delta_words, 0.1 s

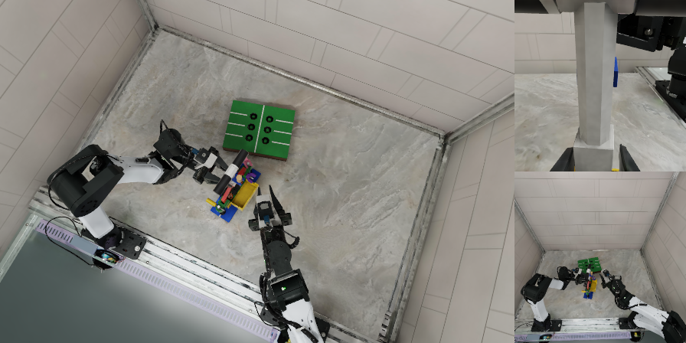R 21 764 154, -15 12 98, -98 11 -16, 24. L -71 837 201, 88 1 -47, -47 -1 -88, 31. Camera 1012, 0 97 26, 100 0 0

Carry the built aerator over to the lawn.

R right 39 down 44 away 10 tipnear 17 cw 3 tipright 7 close 1 L left 2 up 1 cw 2 open 6
